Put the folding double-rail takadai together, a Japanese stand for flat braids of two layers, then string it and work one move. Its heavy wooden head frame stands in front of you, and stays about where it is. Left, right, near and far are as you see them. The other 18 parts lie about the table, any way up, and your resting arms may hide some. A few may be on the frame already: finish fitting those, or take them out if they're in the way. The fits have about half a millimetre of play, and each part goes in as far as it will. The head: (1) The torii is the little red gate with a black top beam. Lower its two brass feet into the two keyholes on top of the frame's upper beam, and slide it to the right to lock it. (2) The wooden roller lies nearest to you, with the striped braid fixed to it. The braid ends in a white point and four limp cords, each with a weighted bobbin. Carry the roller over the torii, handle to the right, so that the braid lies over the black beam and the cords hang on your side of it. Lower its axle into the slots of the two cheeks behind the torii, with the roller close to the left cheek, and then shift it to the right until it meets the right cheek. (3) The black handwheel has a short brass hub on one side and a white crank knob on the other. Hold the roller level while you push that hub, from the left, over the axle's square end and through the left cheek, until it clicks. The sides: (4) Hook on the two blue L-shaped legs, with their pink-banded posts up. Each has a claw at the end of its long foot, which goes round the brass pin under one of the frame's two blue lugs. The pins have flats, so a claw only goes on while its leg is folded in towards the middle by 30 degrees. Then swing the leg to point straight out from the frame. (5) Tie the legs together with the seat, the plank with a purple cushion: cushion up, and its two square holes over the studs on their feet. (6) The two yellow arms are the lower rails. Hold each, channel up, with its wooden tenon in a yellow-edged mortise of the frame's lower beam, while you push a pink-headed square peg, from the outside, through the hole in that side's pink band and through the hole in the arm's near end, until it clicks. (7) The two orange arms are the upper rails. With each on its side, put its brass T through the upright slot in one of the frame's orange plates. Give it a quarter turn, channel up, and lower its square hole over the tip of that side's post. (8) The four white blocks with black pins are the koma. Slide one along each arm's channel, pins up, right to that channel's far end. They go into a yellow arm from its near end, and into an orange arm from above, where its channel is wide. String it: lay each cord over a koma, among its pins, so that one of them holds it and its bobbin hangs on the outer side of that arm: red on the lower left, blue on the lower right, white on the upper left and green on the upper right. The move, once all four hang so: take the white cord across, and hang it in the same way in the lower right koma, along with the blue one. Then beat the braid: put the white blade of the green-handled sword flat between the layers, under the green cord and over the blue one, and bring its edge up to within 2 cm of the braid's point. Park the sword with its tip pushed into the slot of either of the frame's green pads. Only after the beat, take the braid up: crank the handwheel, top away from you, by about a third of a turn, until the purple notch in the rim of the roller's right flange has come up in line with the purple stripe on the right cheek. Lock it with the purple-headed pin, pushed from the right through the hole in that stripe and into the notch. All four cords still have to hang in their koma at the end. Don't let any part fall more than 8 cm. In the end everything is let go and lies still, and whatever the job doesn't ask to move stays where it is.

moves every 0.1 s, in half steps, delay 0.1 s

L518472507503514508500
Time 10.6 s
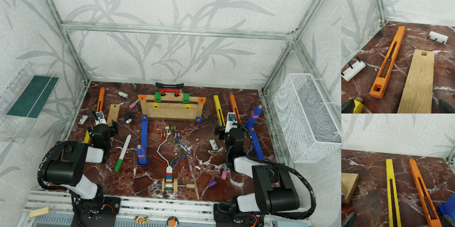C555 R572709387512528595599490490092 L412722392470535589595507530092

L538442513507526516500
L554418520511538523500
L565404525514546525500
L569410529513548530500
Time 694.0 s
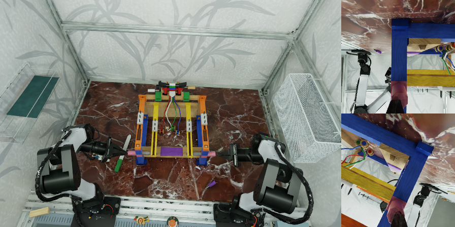C555 R553715344416550521502542409000 L451714344587549501498502600000

R492496500 L506498506
R492496500 L506498506
R492496500 L504498507
R492496500 L503498506
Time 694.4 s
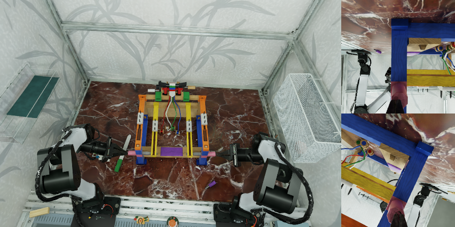C555 R553715344416550521502542409000 L452714344587549501498502600000

R492496500 L503496506
R492496500 L504496504
R492496500 L504496504
R520492500 L475494506
R549488498 L443490506
R562480500508494500500 L434480507511506503517
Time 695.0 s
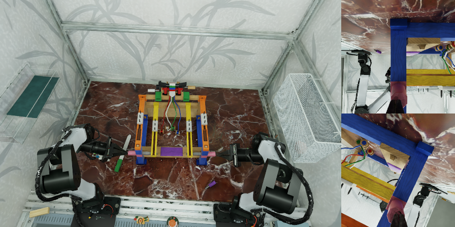C555 R554714344415548521501541409000 L449713345588547503496501600000

R564476501520490491500 L441474503524516510517
R533472496532480481517 L470472490535528518513
R511474494537476474517 L490476487540532522500
R501478496539476469513 L499478487543530525500
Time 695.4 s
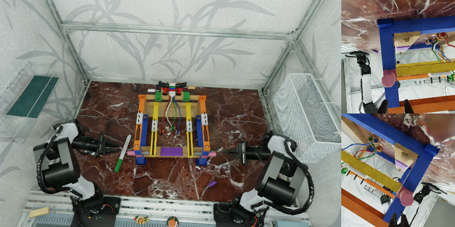C555 R561709346415547525504553415016 L443709348587549506501486599016

R497474500544476467500 L501478493545530528500
R500476506545476466500 L501480499547528530500
R504480513547478464500 L499482504548528531500
R507482518548480463500 L496484510551526531500
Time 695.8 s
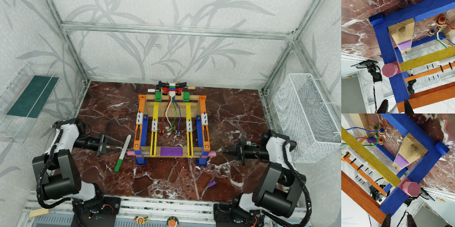C555 R557704345417550526519568429016 L446704346584555507515465592016

R507480521549480462500 L493484516551526531500
R509480523552480462500 L493484518554524531500
R509478525554482460500 L493482521555524532500
R510478527554482460500 L494480523558524532500
